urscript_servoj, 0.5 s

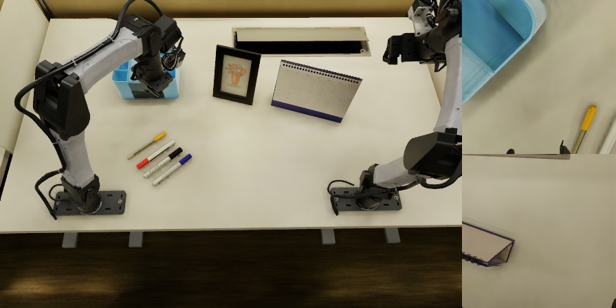R joints -12 78 99 -85 -5 -12, 277 -444 299, 46 -1 -89, 2 -100 2, 92. L joints -36 108 96 -78 -7 7, 302 213 133, 9 9 -99, -67 -73 -13, 27. Camera -303 12 972, 42 -2 -91, -2 -100 1
servoj([-0.2153, 1.3609, 1.7231, -1.4751, -0.0876, -0.2140]) # right
rq_move(0) # right
servoj([-0.6212, 1.8775, 1.6726, -1.3546, -0.1204, 0.1268]) # left
rq_move(180) # left

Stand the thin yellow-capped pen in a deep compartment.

servoj([-0.7233, 1.9360, 1.7545, -1.5461, -0.0478, 0.1561]) # left
rq_move(179) # left
